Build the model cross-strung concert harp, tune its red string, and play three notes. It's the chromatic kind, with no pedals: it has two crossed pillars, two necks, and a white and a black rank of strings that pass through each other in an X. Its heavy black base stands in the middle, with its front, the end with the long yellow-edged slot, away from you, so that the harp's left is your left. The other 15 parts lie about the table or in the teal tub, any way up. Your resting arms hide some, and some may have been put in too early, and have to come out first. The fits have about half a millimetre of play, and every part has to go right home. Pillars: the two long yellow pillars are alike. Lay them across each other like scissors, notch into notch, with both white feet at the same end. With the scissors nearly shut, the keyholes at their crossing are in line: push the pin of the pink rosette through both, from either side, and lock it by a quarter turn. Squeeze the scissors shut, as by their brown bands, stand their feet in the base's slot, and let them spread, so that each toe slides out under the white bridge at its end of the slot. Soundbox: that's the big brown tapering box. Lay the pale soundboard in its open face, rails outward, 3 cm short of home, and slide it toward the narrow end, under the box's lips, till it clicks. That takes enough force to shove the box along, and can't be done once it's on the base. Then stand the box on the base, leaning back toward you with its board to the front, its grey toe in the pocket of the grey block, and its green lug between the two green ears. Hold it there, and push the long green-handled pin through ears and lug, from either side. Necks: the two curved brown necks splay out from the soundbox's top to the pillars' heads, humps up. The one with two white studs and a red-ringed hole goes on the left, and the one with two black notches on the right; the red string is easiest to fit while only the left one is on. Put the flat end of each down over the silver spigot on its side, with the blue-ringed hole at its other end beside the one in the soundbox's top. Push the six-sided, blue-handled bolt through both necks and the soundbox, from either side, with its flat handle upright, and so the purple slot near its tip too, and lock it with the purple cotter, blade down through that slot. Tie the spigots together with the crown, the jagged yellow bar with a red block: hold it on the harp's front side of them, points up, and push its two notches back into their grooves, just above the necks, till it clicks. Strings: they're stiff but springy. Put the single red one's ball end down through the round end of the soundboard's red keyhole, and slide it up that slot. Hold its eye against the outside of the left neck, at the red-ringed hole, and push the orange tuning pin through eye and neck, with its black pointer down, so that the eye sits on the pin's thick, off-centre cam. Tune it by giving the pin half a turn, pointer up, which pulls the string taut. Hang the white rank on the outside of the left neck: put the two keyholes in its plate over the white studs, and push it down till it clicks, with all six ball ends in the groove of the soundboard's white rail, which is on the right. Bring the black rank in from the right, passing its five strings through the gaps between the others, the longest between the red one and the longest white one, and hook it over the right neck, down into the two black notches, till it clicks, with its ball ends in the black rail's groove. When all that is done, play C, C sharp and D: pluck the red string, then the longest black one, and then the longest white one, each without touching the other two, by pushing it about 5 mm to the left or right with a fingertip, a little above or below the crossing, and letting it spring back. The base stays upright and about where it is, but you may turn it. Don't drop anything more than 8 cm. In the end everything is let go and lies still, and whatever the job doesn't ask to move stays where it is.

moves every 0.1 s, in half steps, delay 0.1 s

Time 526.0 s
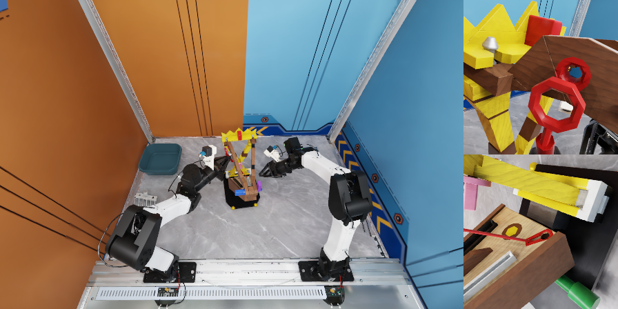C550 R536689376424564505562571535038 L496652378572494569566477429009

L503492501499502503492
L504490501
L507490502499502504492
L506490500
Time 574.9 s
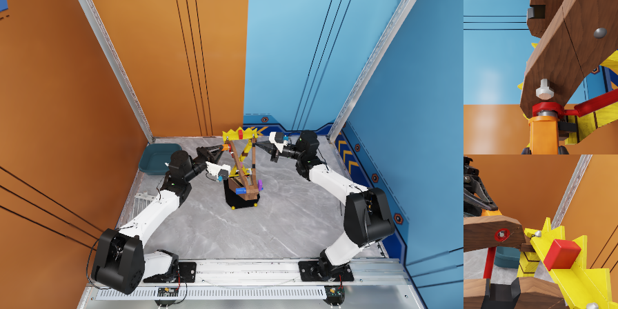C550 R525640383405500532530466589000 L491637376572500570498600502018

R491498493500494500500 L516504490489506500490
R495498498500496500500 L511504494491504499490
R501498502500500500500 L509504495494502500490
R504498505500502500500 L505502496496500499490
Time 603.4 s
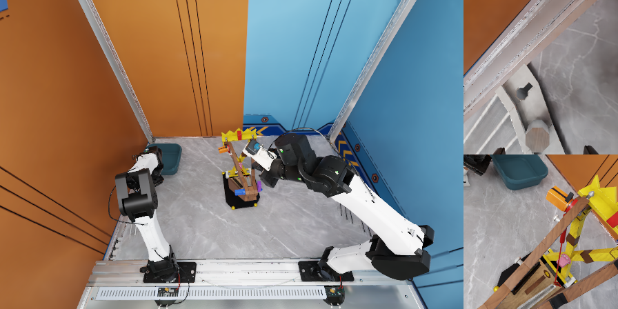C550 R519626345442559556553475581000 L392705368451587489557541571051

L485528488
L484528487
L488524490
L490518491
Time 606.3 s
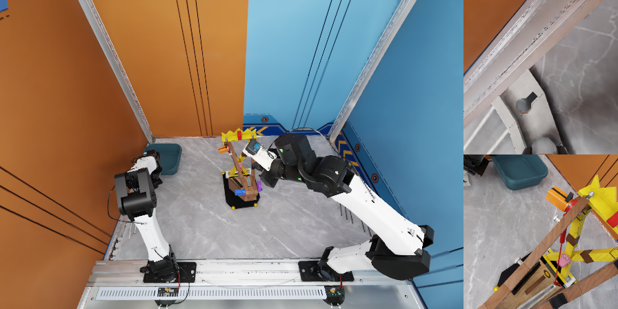C550 R519626345442559556553475581000 L389709366452587487558542570017

L511424513518496496490
L522418526534496494490
L530414536546496492490
L540416539552496490490
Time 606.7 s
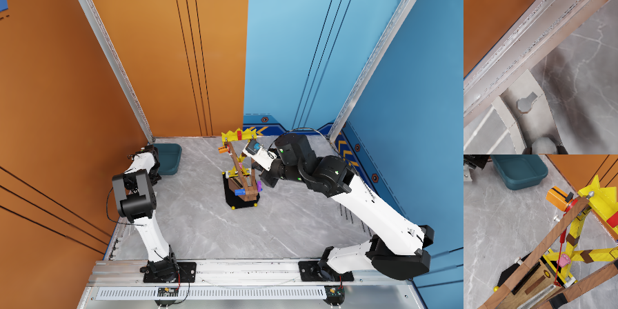C550 R519626345442559556553475581000 L391701368454589492558536573017

L542422540553496487490
L549426542555498486490
L554428542556500484490
L556424541558502483490
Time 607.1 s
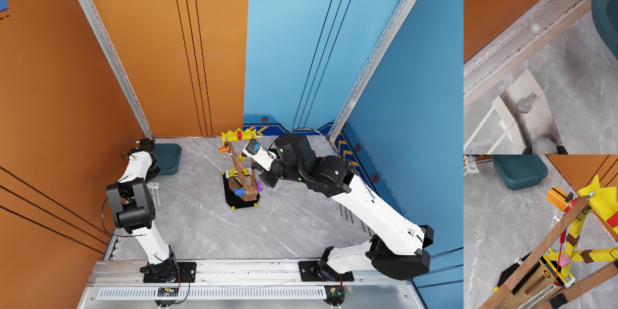C550 R519626345442559556553475581000 L396690372460591511558515580017

L554416544560502483490
L556410543560504483490
L558406543562506482490
L559404540562508482490
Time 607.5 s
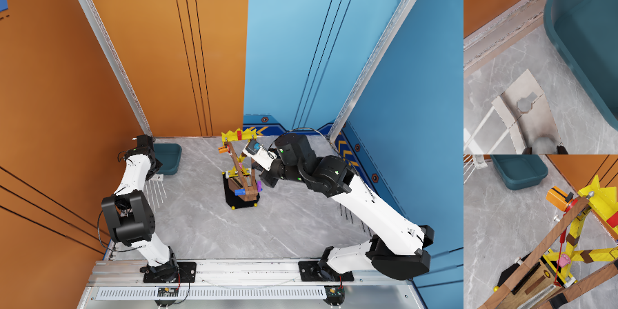C550 R519626345442559556553475581000 L403680376468589533558492581017

L561400538561510480490
L562392535561512480490
L565388532563514479490
L566384525563516481490
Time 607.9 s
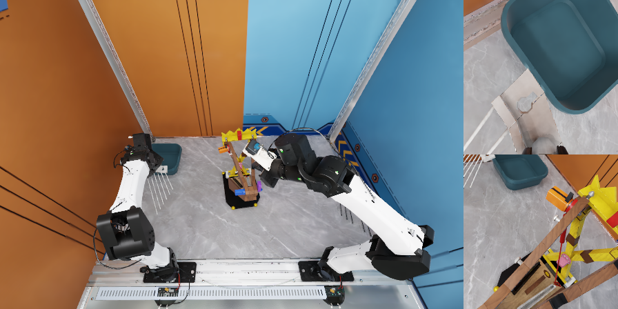C550 R519626345442559556553475581000 L409670378476583551559471576017

L569380520563518481490
L569376515563518481490
L570372511563520481490
L571368508565522480490
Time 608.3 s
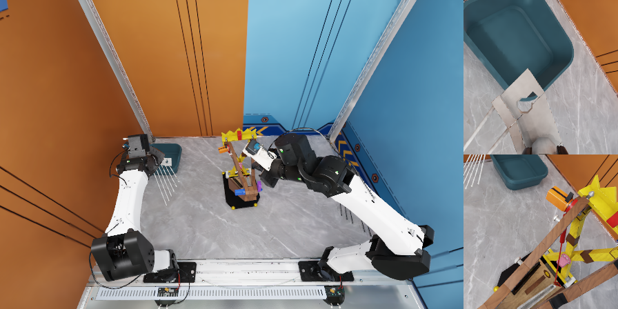C550 R519626345442559556553475581000 L418655377487569571558447562017

L571366508568524482490
L573372514570526481490
L573378520570528483490
L573392526570532483490
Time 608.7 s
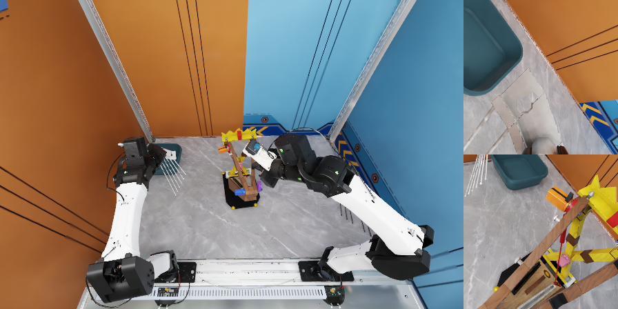C550 R519626345442559556553475581000 L427643376500552586556429543017

L573400531570534483490
L575406524570534483490
L576402517571536485490
L580396503574538486490
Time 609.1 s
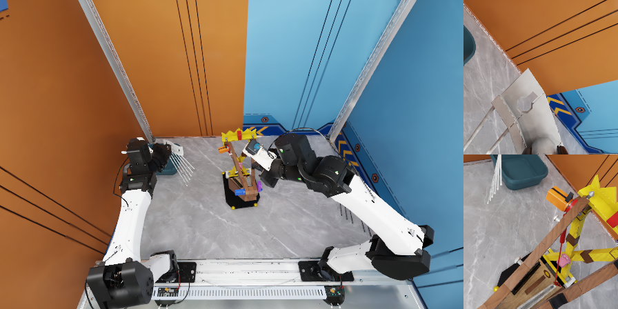C550 R519626345442559556553475581000 L435641380515534593552418522017

L580390492574538488490
L581390477575540490490
L581392464575542490490
L579396448575542490490
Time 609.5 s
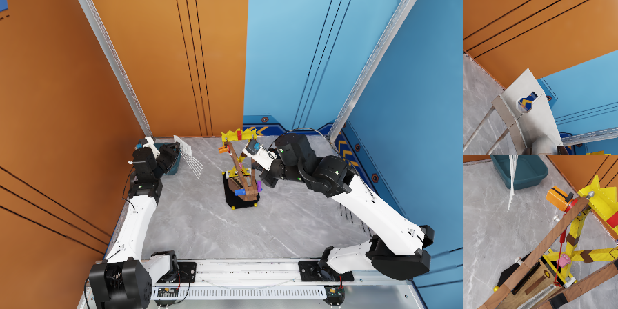C550 R519626345442559556553475581000 L445639382530515594547412499017

L579400435574544492490
L579404420574544494490
L580406409575546496490
L576416398571544497490
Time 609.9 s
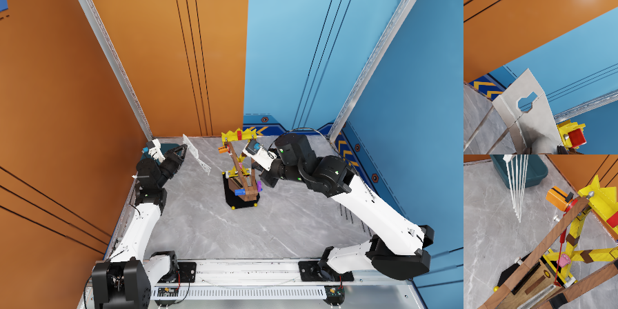C550 R519626345442559556553475581000 L454637377546495588538411475017

L567422397568540499490
L555428405559534500490
L544434411556528501490
L537444421549524501490
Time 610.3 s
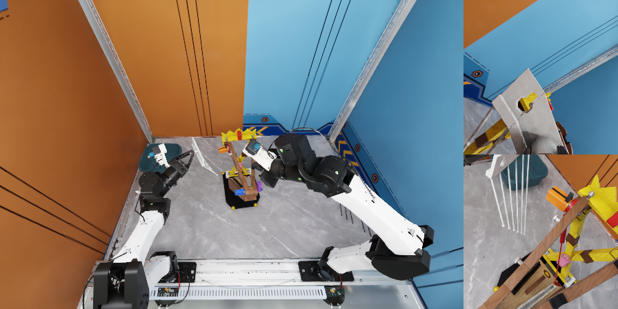C550 R519626345442559556553475581000 L462634368560479578530416454017

L532452424543520501490
L528456430539518501490
L524458438537514502490
L520462444532512501490
